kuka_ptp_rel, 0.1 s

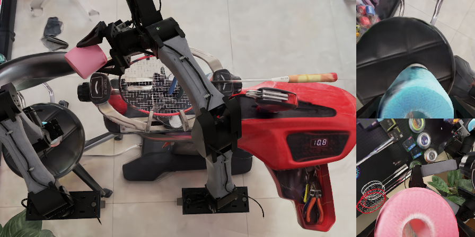R joints 28 120 113 -50 -62 69, 363 129 1182, -18 91 -38, -46 -41 -78, 78. L joints 28 159 45 49 0 -2, 283 382 674, 37 19 -91, 47 -88 1, 92. Camera -3 2 1932, 26 -12 -96, -3 -99 11

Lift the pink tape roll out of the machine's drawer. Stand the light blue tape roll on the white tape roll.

R: PTP_REL {A1 -0.04, A2 -0.16, A3 0.17, A4 0.07, A5 0.10, A6 -0.03}
R: GRIP(62.7)
L: PTP_REL {A1 0.02, A2 -0.36, A3 -0.38, A4 0.04, A5 0.02, A6 0.02}
L: GRIP(92.0)
